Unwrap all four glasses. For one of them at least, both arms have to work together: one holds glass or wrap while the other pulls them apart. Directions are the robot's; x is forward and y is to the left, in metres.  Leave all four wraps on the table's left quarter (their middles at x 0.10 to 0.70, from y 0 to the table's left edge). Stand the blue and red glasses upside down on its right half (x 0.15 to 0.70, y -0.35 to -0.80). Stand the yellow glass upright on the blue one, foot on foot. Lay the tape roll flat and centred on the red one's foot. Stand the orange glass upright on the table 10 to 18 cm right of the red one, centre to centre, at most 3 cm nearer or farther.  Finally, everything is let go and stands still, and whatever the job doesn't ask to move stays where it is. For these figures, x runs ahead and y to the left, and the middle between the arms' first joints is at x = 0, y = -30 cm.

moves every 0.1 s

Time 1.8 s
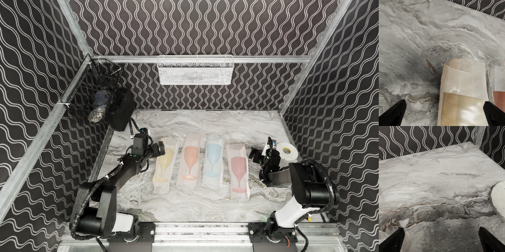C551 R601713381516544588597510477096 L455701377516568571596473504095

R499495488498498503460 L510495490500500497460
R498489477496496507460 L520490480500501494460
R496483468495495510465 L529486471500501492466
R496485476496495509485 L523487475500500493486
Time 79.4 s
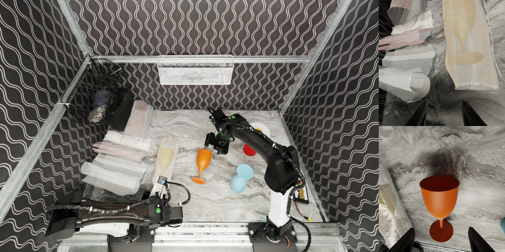C551 R528696367471596504592529474069 L459701319476563574588546489042

R500496498 L497491499505499503500
R501496498 L496490501505499503500
R501496498 L495489502504500503500
R501496498 L495488502504500503500
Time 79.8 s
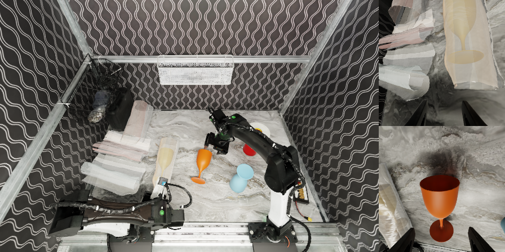C551 R528696367471596504592529473069 L460702319475562575588547491042

R501496498 L495488502504501504500
R501496498 L495488502504501504500
R501496498 L495488502504501504500
R500496499 L495488502504501504500
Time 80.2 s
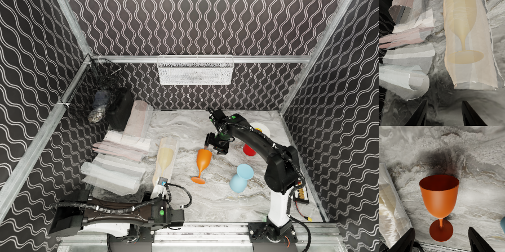C551 R528696367471596503592529473069 L460702319475562575588546492042

R500496499 L495488502504501505500
R500496500 L495488502503502505500
R500496500 L495488502503502505500
R500496500 L495488502503502505500
R500496500 L495488502503502505500
R500496500 L495488502503502505500
R500496500 L495488502503502505500
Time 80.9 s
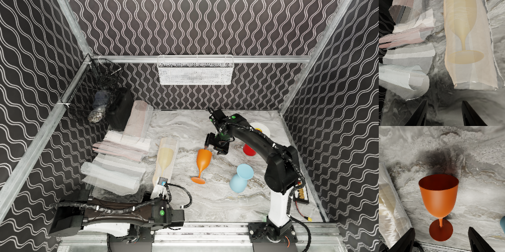C551 R528696367471596503592529473069 L459702318475562575588546492042

R500496500 L495488502503502505500
R500496500 L495489502503502504500
R500496501 L495492502503501504500
R500496501 L496494502503501503500
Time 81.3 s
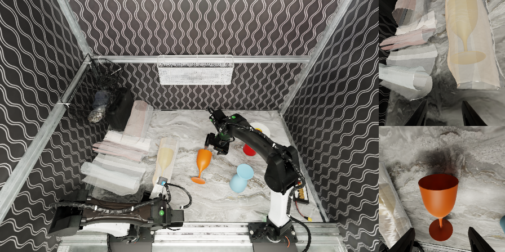C551 R528696367471596503592529473069 L459700318474561575587548491042

R500496501 L498495502503501502500
R500496501 L499496502503500502500
R500496501 L499496503503500501500
R499496501 L499496503
